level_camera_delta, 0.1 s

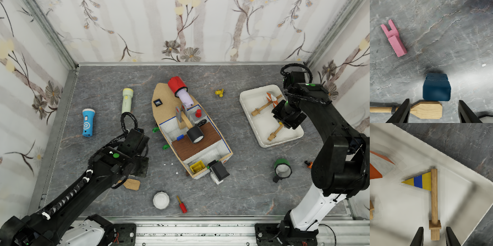R 384 779 392, 17 98 11, 69 -4 -72, 26. L -175 782 224, 2 97 26, 97 4 -22, 61. Camera 858, 0 89 45, 100 0 0

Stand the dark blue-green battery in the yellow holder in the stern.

R500500500500500500501 L504512506500501497501
